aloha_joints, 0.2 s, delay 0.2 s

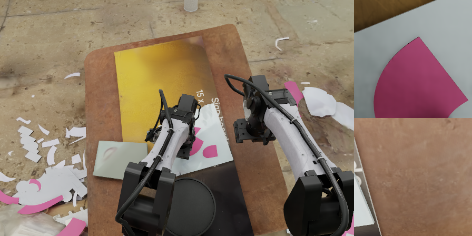R joints 3 114 102 -70 6 3, 417 -185 310, 17 -9 -98, -1 -100 9, 65. L joints -21 126 102 -56 2 -93, 437 22 228, 17 -9 -98, 94 -28 19, 50. Camera 21 76 1038, 56 -4 -83, -8 -100 0
[-0.358, 2.197, 1.786, -0.978, 0.040, -1.632, 0.54, 0.049, 1.982, 1.786, -1.217, 0.109, 0.053, 0.71]

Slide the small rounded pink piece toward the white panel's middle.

[-0.388, 2.252, 1.877, -1.016, 0.036, -1.791, 0.52, 0.049, 1.982, 1.786, -1.217, 0.109, 0.053, 0.72]
